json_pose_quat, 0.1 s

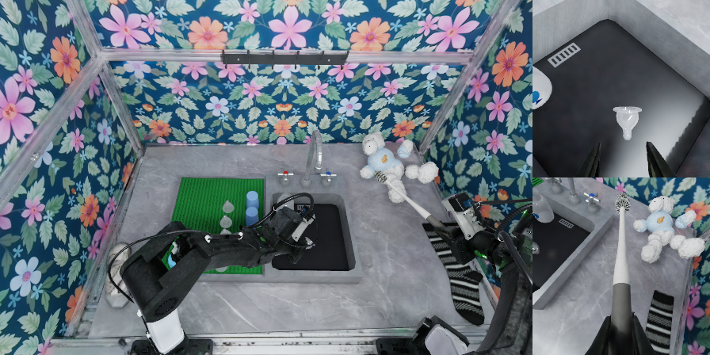R 231 -354 239, 74 23 -64, 44 -88 20, 19. L 283 -26 71, 42 -54 -73, -72 -68 10, 40. Camera -116 86 856, 63 -2 -77, -1 -100 1
{"right": {"position": [0.231, -0.354, 0.239], "rotation": [0.009, -0.870, -0.249, -0.425], "gripper": 0.019}, "left": {"position": [0.283, -0.026, 0.071], "rotation": [0.186, 0.860, -0.352, 0.318], "gripper": 0.040}}

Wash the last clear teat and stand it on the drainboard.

{"right": {"rotation": [0.008, -0.870, -0.248, -0.425], "gripper": 0.000}, "left": {"position": [0.283, -0.039, 0.066], "rotation": [0.199, 0.850, -0.355, 0.334], "gripper": 0.042}}
